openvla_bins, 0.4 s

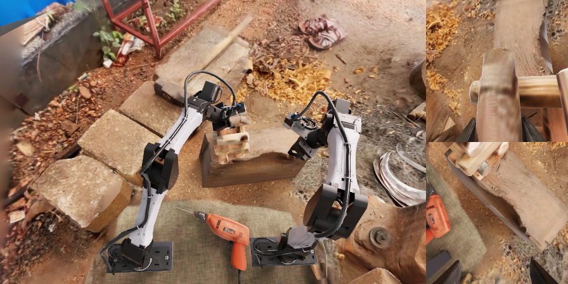R 291 13 909, -32 20 93, 65 -66 37, 66. L 75 -82 1055, 65 19 74, 12 93 -35, 42. Camera 1310, -1 -48 -88

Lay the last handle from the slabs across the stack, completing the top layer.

128 128 128 128 128 128 183 128 128 128 128 128 128 0
